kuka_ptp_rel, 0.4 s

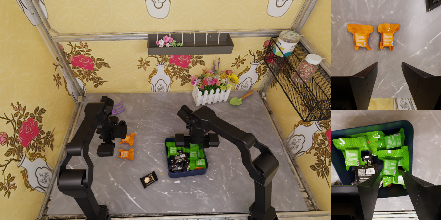R joints 36 114 96 -73 0 38, 303 -82 99, -1 0 -100, -3 -100 0, 41. L joints -2 102 87 -75 0 88, 324 295 125, 0 0 -100, -100 0 0, 44. Camera -116 53 898, 63 -1 -78, -3 -100 -1

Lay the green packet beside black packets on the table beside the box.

R: PTP_REL {A1 0.10, A2 7.29, A3 3.84, A4 -3.02, A5 0.01, A6 0.33}
R: GRIP(41.3)
L: GRIP(43.9)
